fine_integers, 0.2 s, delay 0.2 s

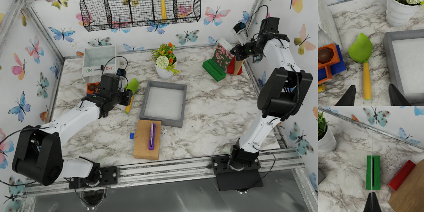R 466 -373 217, 63 32 -71, 44 -90 -2, 0. L 335 146 145, 65 -28 -70, -37 -93 2, 49. Camera -170 22 860, 51 -3 -86, -9 -100 -3
46591,-37346,21706,-26700,-6134,-10984,0,33543,14639,14539,27065,-5077,11221,4932

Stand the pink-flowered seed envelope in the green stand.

48471,-36826,20437,-26972,-5903,-10945,0,34146,15517,9523,27726,-4460,11252,5018
